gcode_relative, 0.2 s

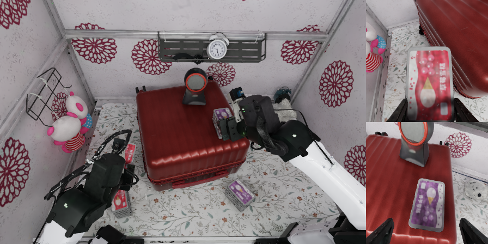R 322 -94 353, 77 23 -59, 34 -94 8, 87. L 203 263 269, 80 0 -61, -12 -98 -16, 59. Camera -121 77 879, 64 -2 -77, -1 -100 1

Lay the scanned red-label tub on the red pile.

T1 G91 G1 X-0.5 Y6.3 Z1.2 A1.0 B0.6 C-1.4 S87.5
T2 G91 G1 X-25.5 Y9.6 Z-33.9 A-5.1 B4.9 C10.4 S48.6
